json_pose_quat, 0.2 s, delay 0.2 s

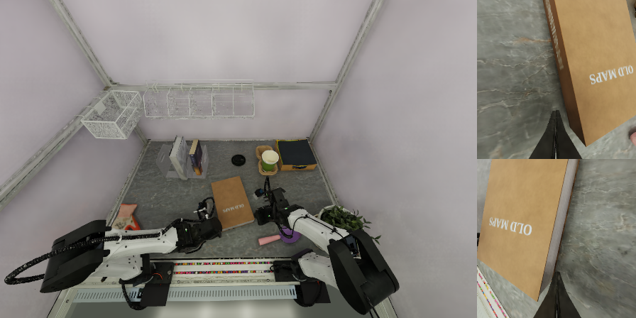R 219 -146 28, 25 52 -82, 44 -81 -38, 0. L 179 55 30, 53 -22 -82, 6 -95 30, 0. Camera -50 -64 793, 63 0 -78, -1 -100 -1
{"right": {"position": [0.219, -0.146, 0.028], "rotation": [0.239, -0.935, -0.190, -0.182], "gripper": 0.000}, "left": {"position": [0.179, 0.055, 0.030], "rotation": [0.137, 0.951, 0.069, 0.269], "gripper": 0.000}}

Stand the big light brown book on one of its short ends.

{"right": {"position": [0.230, -0.135, 0.023], "rotation": [0.230, -0.932, -0.179, -0.215]}, "left": {"position": [0.183, 0.035, 0.025], "rotation": [0.154, 0.947, 0.073, 0.274]}}
